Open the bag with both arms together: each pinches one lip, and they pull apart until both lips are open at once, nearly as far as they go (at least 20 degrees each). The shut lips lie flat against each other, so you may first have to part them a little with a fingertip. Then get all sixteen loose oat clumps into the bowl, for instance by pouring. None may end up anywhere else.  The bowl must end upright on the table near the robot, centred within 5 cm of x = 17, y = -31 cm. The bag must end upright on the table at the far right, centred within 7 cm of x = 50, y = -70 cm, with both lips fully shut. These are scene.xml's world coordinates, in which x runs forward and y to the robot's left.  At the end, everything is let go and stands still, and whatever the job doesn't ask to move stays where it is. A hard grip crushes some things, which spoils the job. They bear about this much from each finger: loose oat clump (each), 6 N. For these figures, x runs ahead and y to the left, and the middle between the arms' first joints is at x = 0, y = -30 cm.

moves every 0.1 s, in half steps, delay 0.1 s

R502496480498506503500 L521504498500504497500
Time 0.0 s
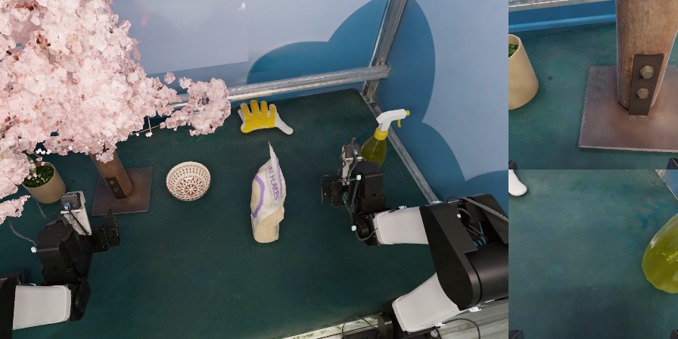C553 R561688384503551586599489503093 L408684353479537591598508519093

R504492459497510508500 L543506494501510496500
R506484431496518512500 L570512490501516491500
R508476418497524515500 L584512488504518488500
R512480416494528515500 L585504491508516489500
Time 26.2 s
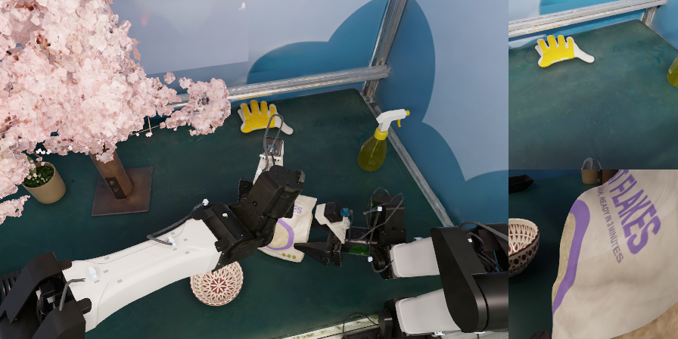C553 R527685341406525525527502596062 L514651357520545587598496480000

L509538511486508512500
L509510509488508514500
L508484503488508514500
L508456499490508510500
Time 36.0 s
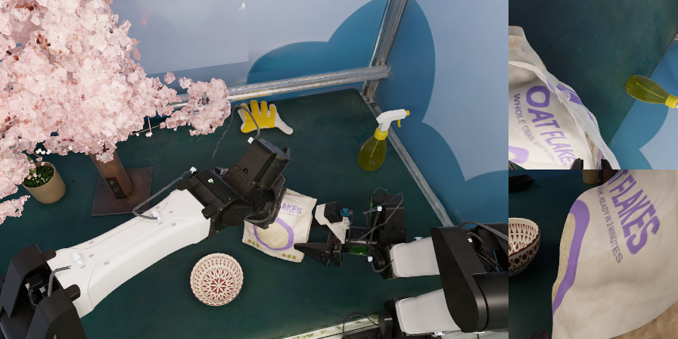C553 R527685341406525525526502596062 L515657349539573555533433566010

L484498491498498503495
L482498490498498503495
L484498491499500504495
L483496483502514501506
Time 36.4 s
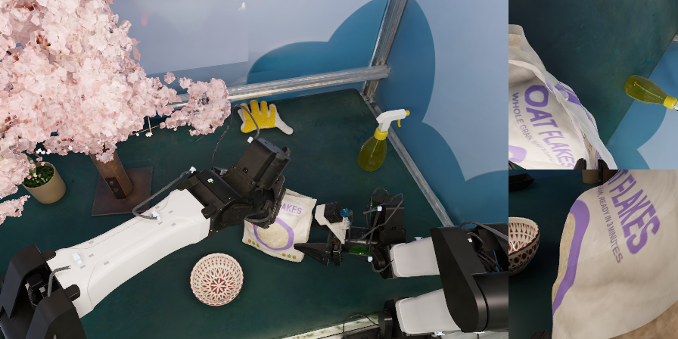C553 R527685341406525525526501596062 L515657349539574555532433567009

L479494473507528497500
L478494465510540492500
L481494457513548492500
R504506501494504498500 L487496462511544498500
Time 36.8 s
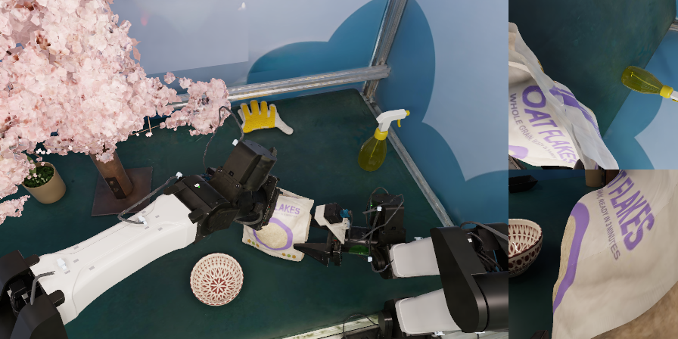C553 R527684341406523524524499597062 L513656348548570553532430563009

R504510501491504499500 L491498467509536501500
R504510501490506498500 L497502483503516509500
R504512501488504499500 L501504496500500514500
R504512501488504499523 L500504497500498514519
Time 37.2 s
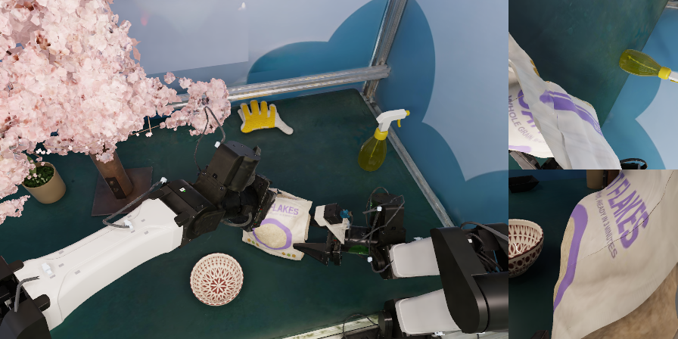C553 R527683341406523524524497597062 L513656347555567550536427558010

R503510500488504499523 L497502498501498513519
R504508498491504499514 L491500491500498510512
R504508498491502499500 L494492488501498506500
R503510500491502499500 L496490488
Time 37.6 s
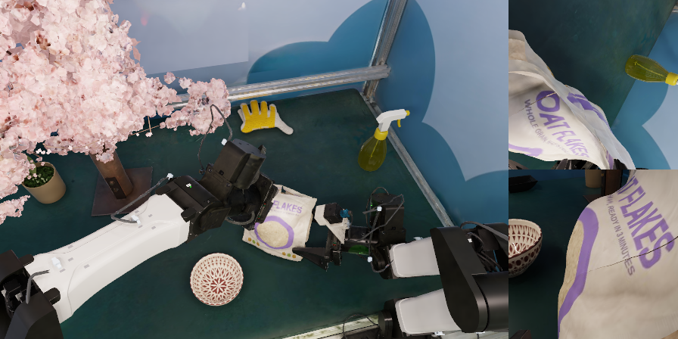C553 R527683341406523524525498597084 L513658348551570550539429559028

R503510500491502499500 L499490487
R507494497491502499500 L499490487
R512482496491502499500 L500490486
R517454497490502493500 L500490486
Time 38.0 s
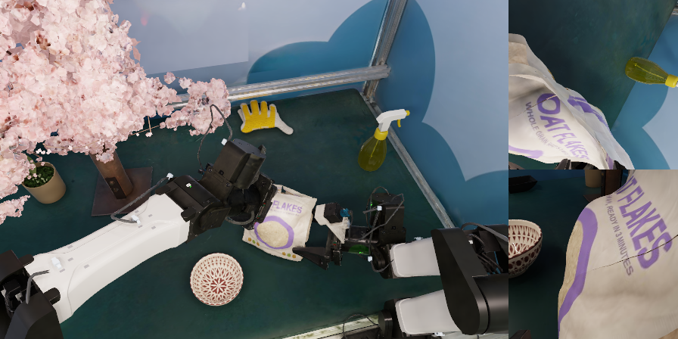C553 R527683341406523525525498597084 L512658348550570551539429559028

R517440493486502485500 L500490486
R515448486480500483500 L500488486
R514460480468502475500 L500490486
R514474480459506469500 L500490486
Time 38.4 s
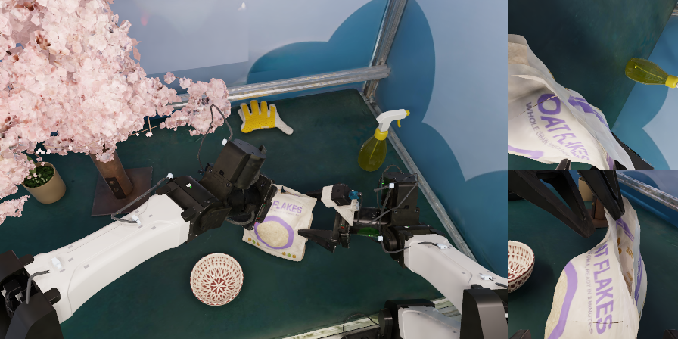C553 R529667344407525527525490596084 L512658348550570551539429559028

R514472483459508464500 L500490486
R510464485464512460500 L500490486
R507464483462512456500 L500488486
R508476481464512460500 L500490486
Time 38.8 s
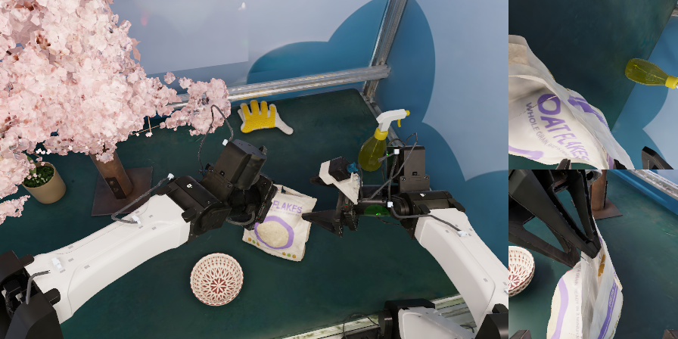C553 R529655346412540527527494596084 L512658348550570552539429559028

R503478492464514458495 L499490487
R497494498462514456495 L499490487
R494500501465512459492 L499490487
R495506504470512462492 L499490487
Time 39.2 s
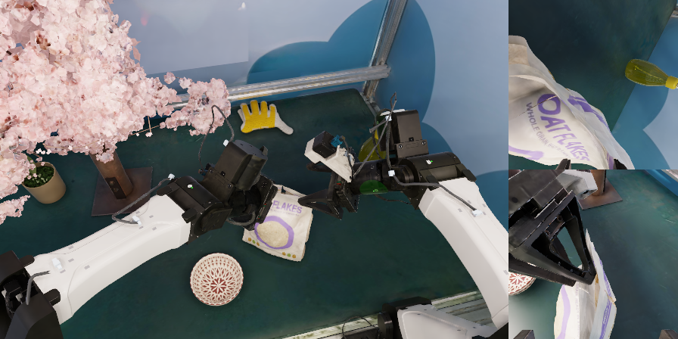C553 R527645348421555525528496596078 L512658348549570552539429559028

R499514502472512463492 L500490486
R496516502474510467492 L499490487
R499516502478510472492 L500490490
R506518499482510477492 L500492493
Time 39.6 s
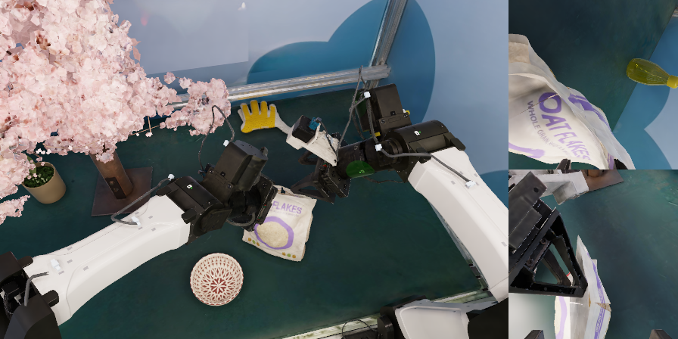C553 R523643351429567522529499596066 L512657348549570552540429559028

R507526493484508481492 L500492493
R506530492486506485492 L500492493
R503532492489504488492 L500492493
R502534494490504490492 L500492493
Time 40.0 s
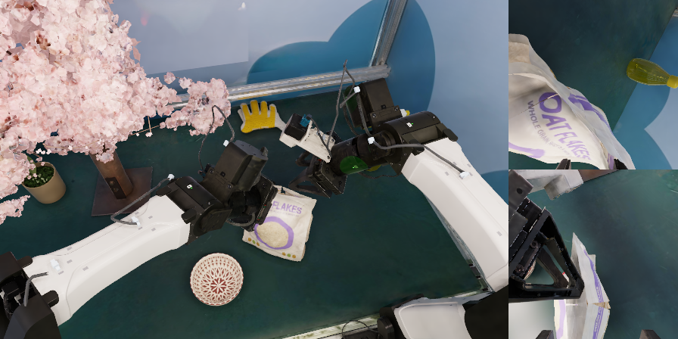C553 R522643351434572521531500595054 L512657348549570552540429559028

R502534494490504490492 L501492496
R503534495490504490492 L501492498
R505532493490504490492 L501494498
R506530495489504492492 L500494500
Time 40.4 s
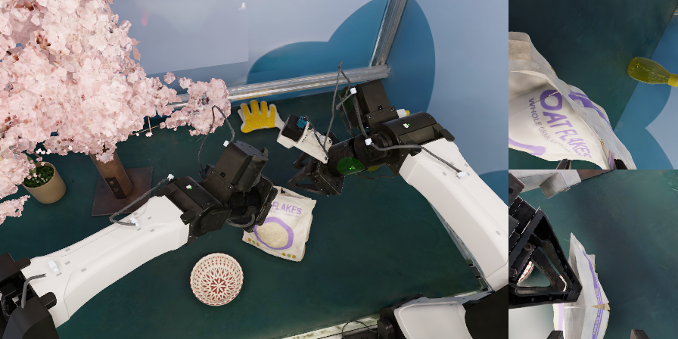C553 R522644351435572522531500595041 L512657347549571551540430559028

R507530493489504492492 L502494501
R507530493490504493492 L502494501
R506528492490502493492 L502494501
R506528492490502493494 L502494501
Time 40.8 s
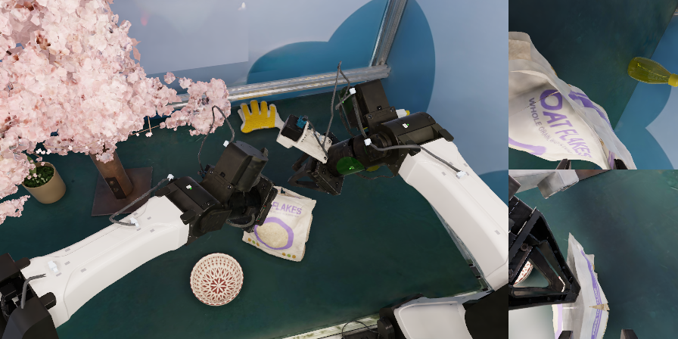C553 R522644351435573522532500595031 L512657347549571551540430559028

R506526492490502493500 L502494501
R506526492490502493500 L502494501
R506526492490502493500 L502494501
R506526492490502493500 L502494501
R506524492490502493500 L502494501
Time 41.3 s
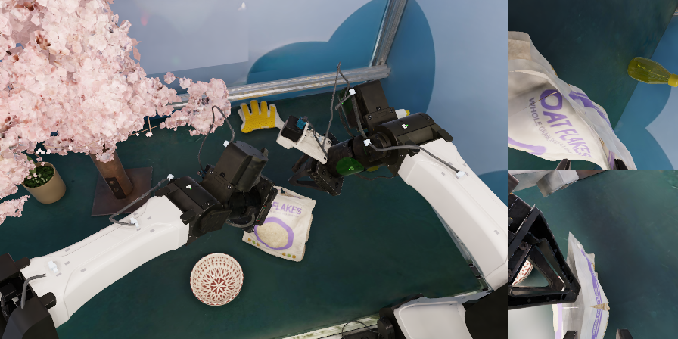C553 R522645351435573521532501595026 L512657347549571551540430559028

R505518493492502494500 L502494501
R505512493493502495500 L502496501
R505508493 L500496503
R505506493 L500496503
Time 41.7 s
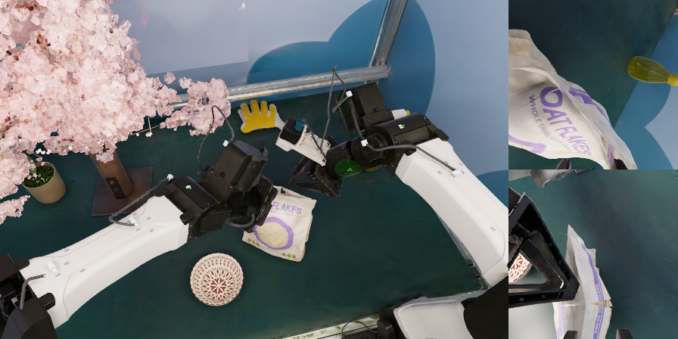C553 R522647351436574520533502594026 L512657347549571551540430559028

R505506493
R502506494
R502506494 L500496503
R503506495
R503506495
R503504495
R503506495
R503506495
R503506495
R503506495
R501514496 L499498504500496500500
R500520497498502499500 L501500506499494502500
R496524499 L500500507498490503500
R492518504 L500508507495488507500
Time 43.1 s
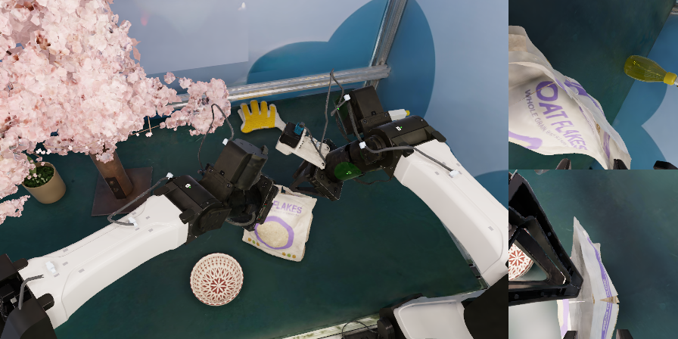C553 R522650350438576518533505594026 L513655347550570551538429559028

R490510508 L497518508496486509500
R490506510506502502500 L494528508495486511500
R493510507 L493538510494488513500
R494514505 L494542513492486514500
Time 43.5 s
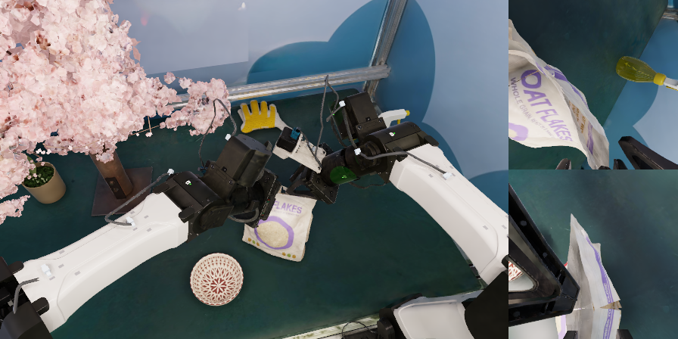C553 R521653351438576519534504594026 L513651347549569553535428560028

R492514504 L495542514492486514500
R493514503 L496544512492488514500
R494510501 L494546508492490511500
R498508499 L494546508494492513500
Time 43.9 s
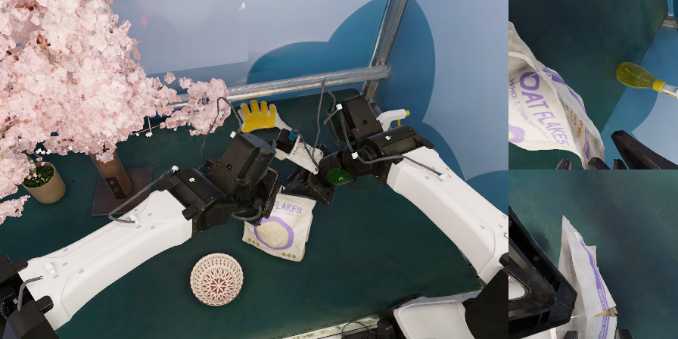C553 R520654352437575521534503594026 L513651348546570555534429562028

R498508496 L494544508495494511500
R498508496 L496544509495494511500
R498508496 L497542508495496511500
R499508494 L497542508495496511500
R499508494 L497542508495496511500
R499508494 L497542508496496509500
R499508494 L498542510496496509500
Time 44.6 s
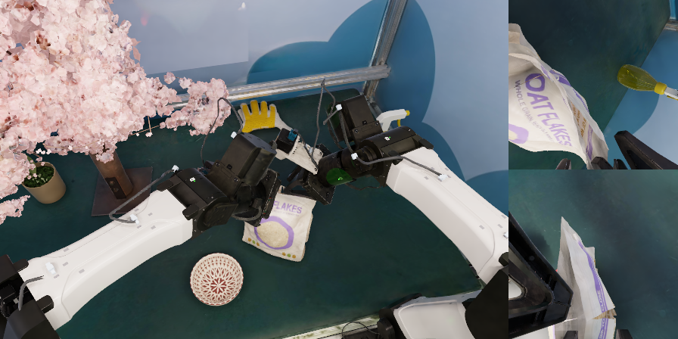C553 R520654352437575521535502594026 L513652348545571555534430563028

R499508494 L497538508496496509500
R499508494 L498530506497496508500
R501506496 L497528505497496508500
R502506497 L497526505498496506500
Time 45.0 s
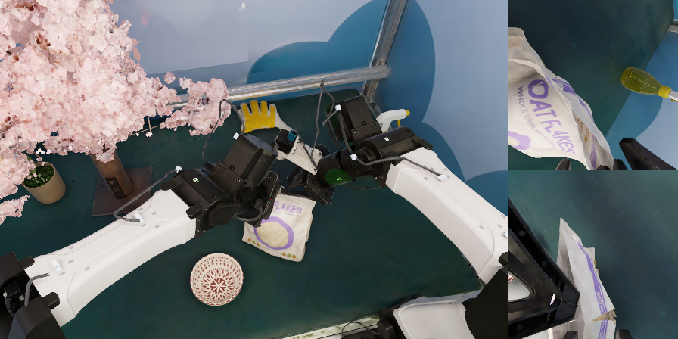C553 R520654352437575521534502594026 L513653348543572554534431564028

R502504497 L498526506497498505500
R502504497 L498526506497498505500
R502506497 L499526504497498505500
R502504497 L499526504497498505500
R502504497 L499528504497498505500
R502504497 L499528504497498505500
R502504497 L499526504497498505500
R502504497 L499526504497498505500
R502504497 L496532502495498507500
R502504497 L494536498494498508500
R502504497 L494538498494498508500
R502504497 L496540499494498508500
R502504497 L496544502493498510500
R501504498 L497544505494498508500
L499542509494496508500
L498538506494498508500
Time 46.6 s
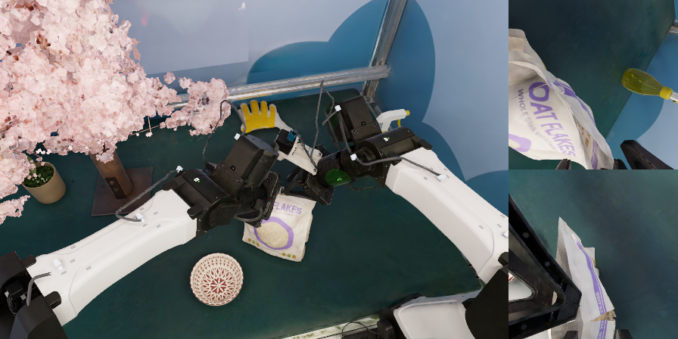C553 R520655352437575521534502594026 L513654348543572554535431564028

L498534506495498507500
L497534505495498507500
L498534506495498507500
L497534505495498507500
L497534505495498507500
L497534505495498507500
L497534505495498507500
L497534505495498507500
L497534505495498507500
L498532503495498507500
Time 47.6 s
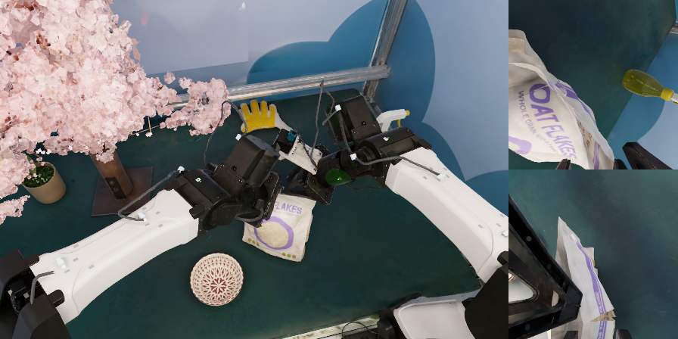C553 R520655352438575521535502594026 L513655349543572555535431564028

R499500494 L496530499494498505500
R500498493 L496526499494498505500
R500496493 L496526499494498505500
R499496494 L496526499494500505500
R499496494 L496526499494500505500
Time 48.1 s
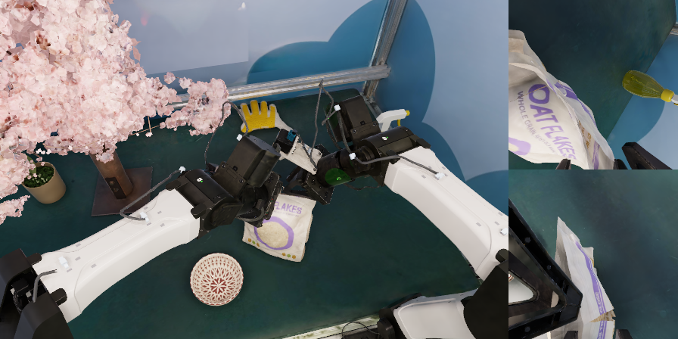C553 R520655353438575521535503594026 L513655349542572555534431564028

R499496494 L497526498495500507500
R499496494 L498526496495500507500
R499496494 L497526498494500505500
R499496494 L496526499495500507500
R499496494 L496526499495500507500
R499498494 L497526498494500505500
R499498494 L496534495493500507500
R499498494 L494542491491500509500
R499498494500498500495 L494542491491500509495
R499498494500498500495 L493542493491500509495
R501496496502500501493 L493542493491500509493
R503496500502500501493 L491544491490500510493
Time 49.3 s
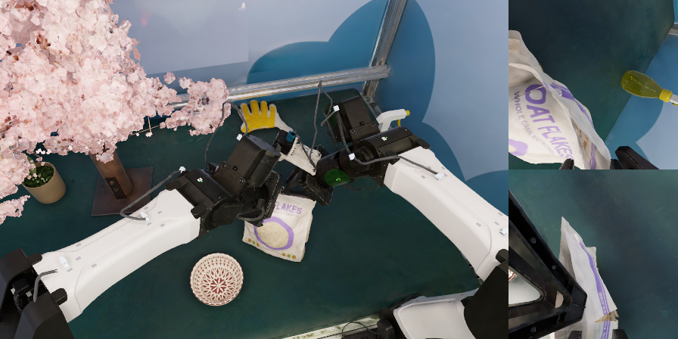C553 R520655352438576520534503594020 L514655349543572555534431564023

R502496501502500501493 L490544490490500510493
R502496504502502501494 L489546488488500511493
R504496505502502501495 L489546488488500511495
R504496505504502501495 L489546488488500511495
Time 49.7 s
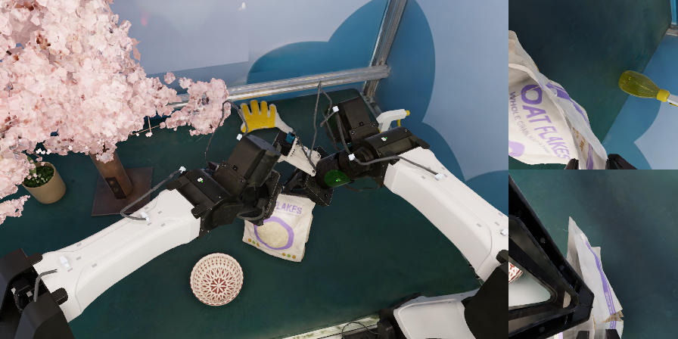C553 R520655351438576519534504594012 L514654350543571556533430563018

R504496505504502501495 L489546488488500511506
R502496504502500501495 L488546486488500511500
R502496501502498501495 L489544488489500512506
R502496501502498501495 L489542488489500512500
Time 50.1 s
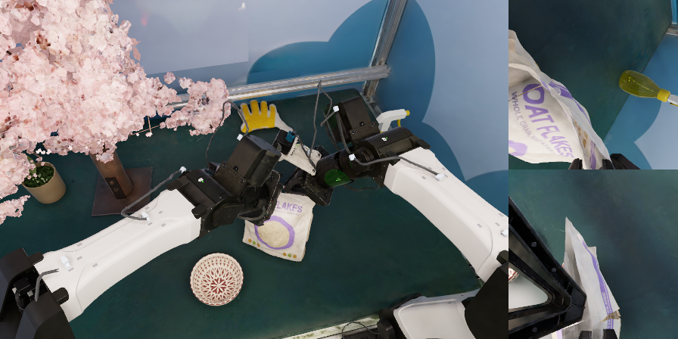C553 R520655352438576521535503594010 L514655350543571556533430563013

R500498500502498501495 L489542488490500510500
R502498501500500503495 L488526489493500507506
R502498501500500503495 L488526489493500507500
R502498501500500503495 L488528486491502509500
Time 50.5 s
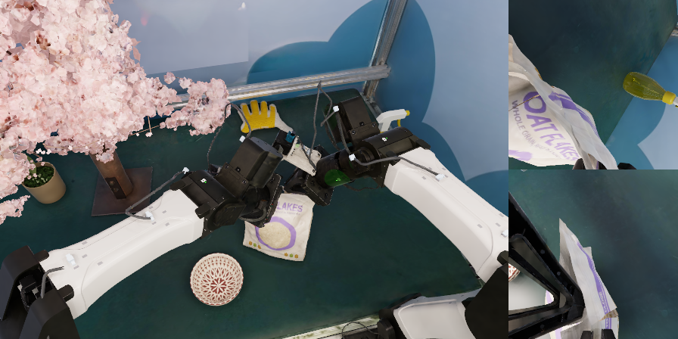C553 R520655352438576521534502594008 L514657350542572555534431565010

R502498501500500503506 L488528486493502510500
L488528486493502510500
R504498505500512503500 L487520481497508505500
R505498511500522503500 L486512475501514498500
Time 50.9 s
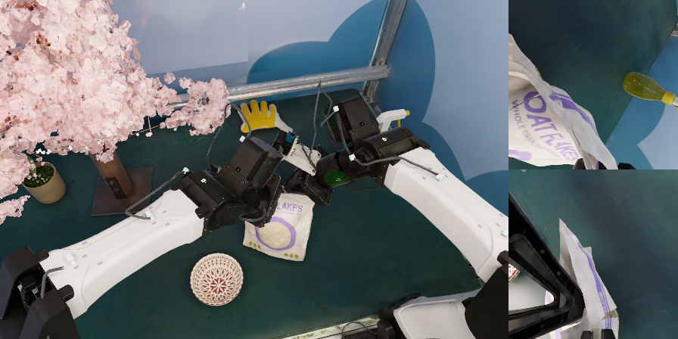C553 R520655352438576521534502594008 L514657350542572555533431565009

R510498521500534503500 L484508464503526495500
R514498532499546502500 L484500457503536495500
R520498545499556502500 L483496447505546493500
R524496556502562501500 L481492440506552495500
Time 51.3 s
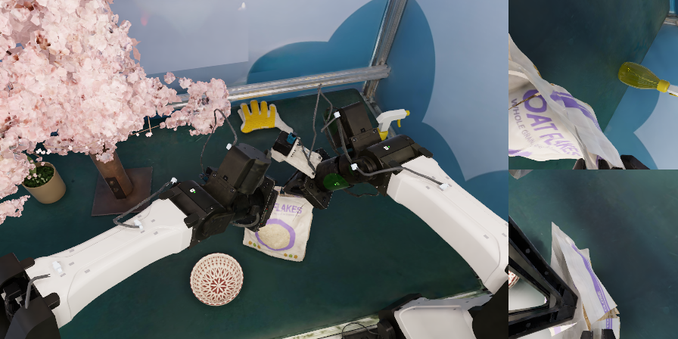C553 R520655351439575526542503591008 L513657348550567554534427559009

R527496563502560501500 L478494434509554494500
R532498566504556501500 L479494429509556494500
R532498569508550499500 L482496429508554496506
R535496573509546497500 L484500428505552496500
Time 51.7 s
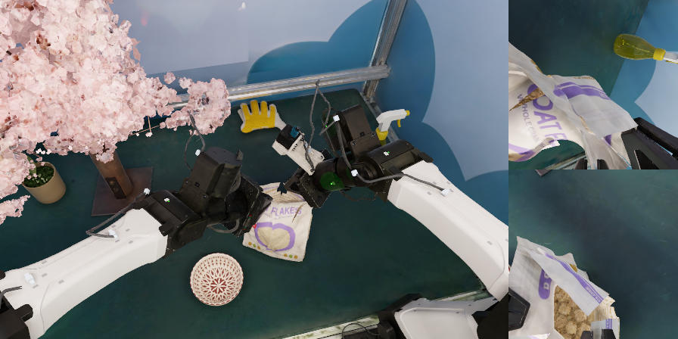C553 R520655353442575533557508582008 L510655344565560548539421547008

R537496577512546496500 L487502428501544498500
R539496584513546495500 L485502424499540502500
R538496585517544493500 L487502425497534505500
R538496585519542491500 L488504426495530507500
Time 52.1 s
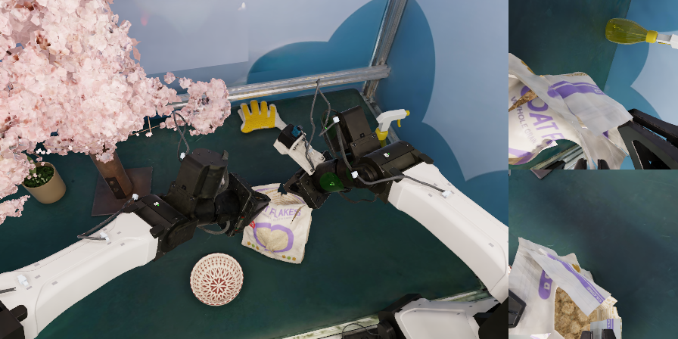C553 R520655352442575532560512579008 L510655344571554544539417540009

R536496578519536491500 L491504435491526509500
R532496569520532489500 L493504444490522510500
R524496546520524489500 L501504467488514514500
R516498523520516489500 L510504490487506515500
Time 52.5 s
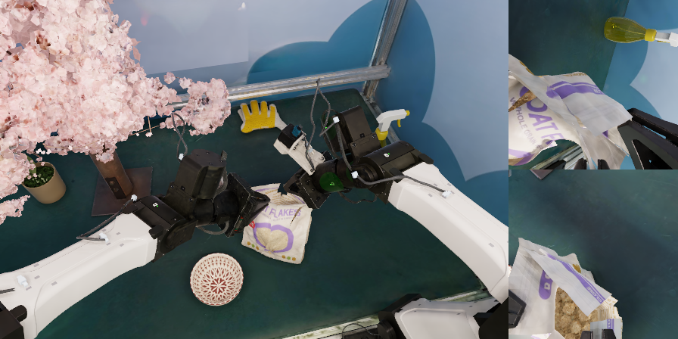C553 R520655352442575532560513579008 L509655344571554544539417539009

R516498526520518489520 L509504491488506514520
R517498529514516490520 L505506486493506510520
R513492531513514495513 L503496485499506504512
R503480534516512499500 L502476490506506499500
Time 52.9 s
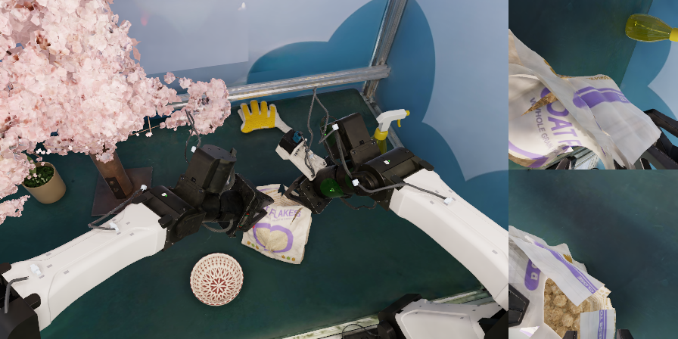C553 R522658351447577536564508577027 L510659343568563538545423546028

R503480534514510500500 L502474490506506499500
R503478531514510500500 L502474490506506499500
R503472531514508500500 L498470489506504499500
R504464529514508500500 L493466485506504499500
R508450527514506500500 L484456481506504499500
R509438526514506500500 L476446476506504499500
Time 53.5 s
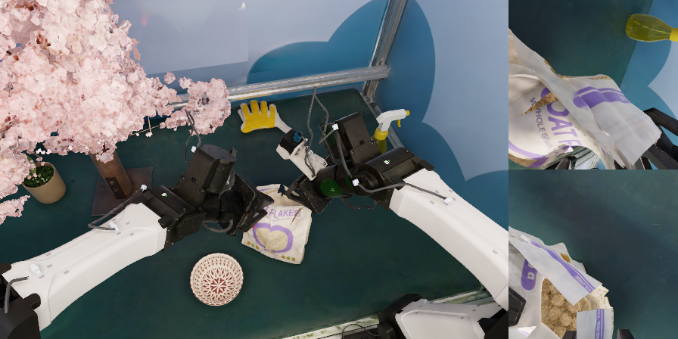C553 R523658351448578536564508576028 L510659343568563538545423546028

R506434523516492501500 L468438473506504499500
R498434523521480505500 L468430473508504499500
R497440532524482504500 L472430481511504495500
R496446534524480504500 L473426483512504494500
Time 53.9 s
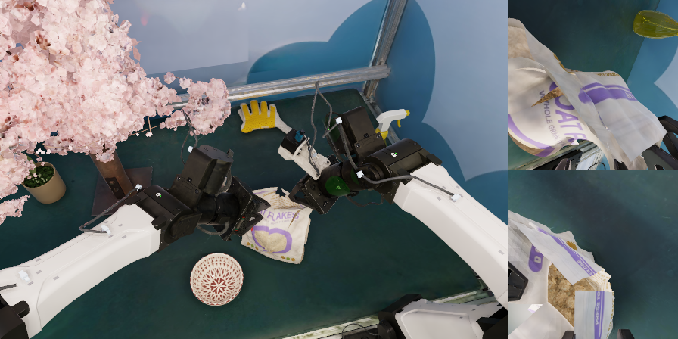C553 R524655348447580529559511580028 L508658340567565535548426547028

R495446535525480506500 L473426486512504494500
R493446534525478506500 L476424486515504493500
R492448533525478506500 L478424487515502493500
R492452536525484506500 L482426490516502491500
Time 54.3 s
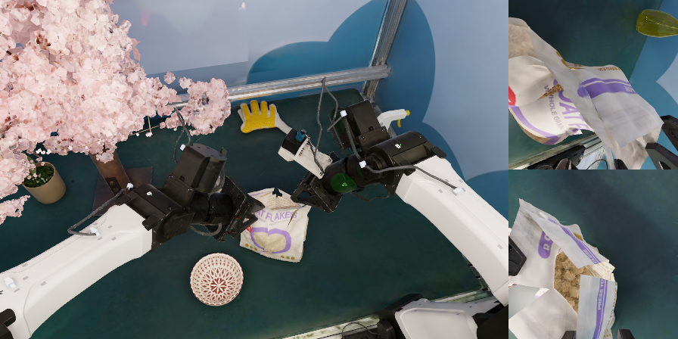C553 R524653347444580522550511586028 L505656338566567534549427548028

R492452533523480506500 L487428494516502491500
R489452529523472506500 L490430498517502490500
R488450528523472506500 L491430499517502490500
R488456528523478506500 L493432500517502490500
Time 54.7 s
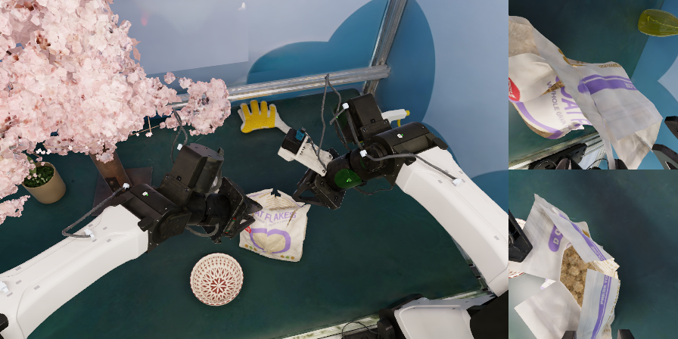C553 R524651346441579516540511591028 L504656337566567534549428549028

R491462528521488508500 L493432500517502490500
R492464533521494508500 L493432500517502490500
R492466536521498508500 L493430500517502490500
R491464538521500508500 L493432500517502490500
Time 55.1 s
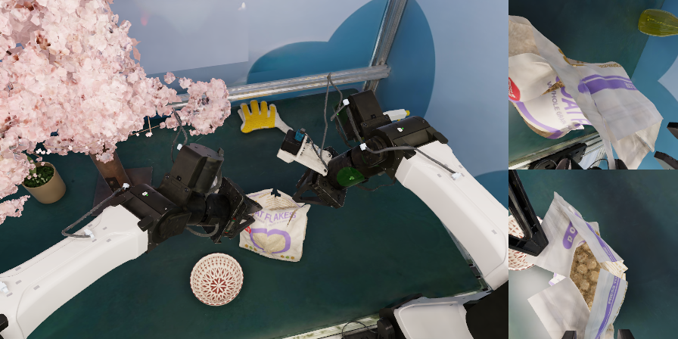C553 R524650345440579512533511594028 L504656337566567534549428549028

R493466539520500507500 L493430500517502490500
R491466540520502507500 L493432500517502490500
R491464540520502507500 L493430500517502490500
R491464540521502508500 L493432500517502490500
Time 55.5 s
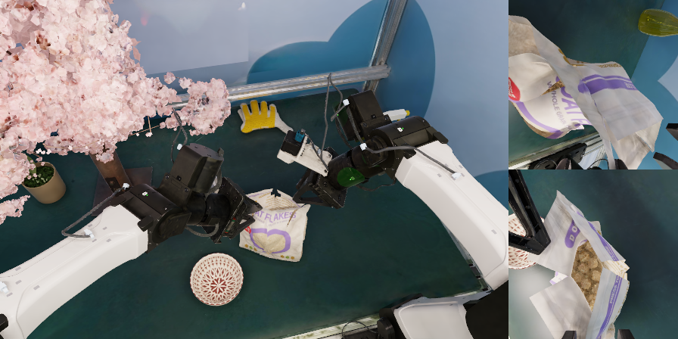C553 R524651345440579512533511594028 L504656337566567534549428549028

R491464540521502508500 L493432500517502490500
R490464542521502508500 L493432500517502490500
R490464542521502508500 L493430500517502490500
R490464542521502508500 L493432500517502490500
R490464542521502508500 L494434501517502490500
R490464542521502508500 L499440502517502490500
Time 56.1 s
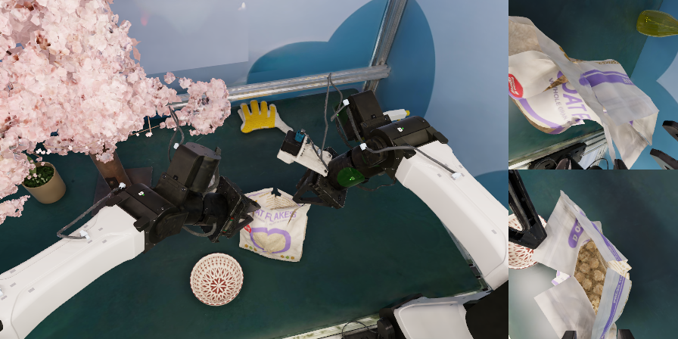C553 R524650345440579512533511594028 L503655337566567534549427548028

R491468538520502507500 L502442501517502490500
R493476531517502504500 L502440504517502490500
R495488521510500502500 L502440504517502490500
R497492515508500503500 L504440505517502490500
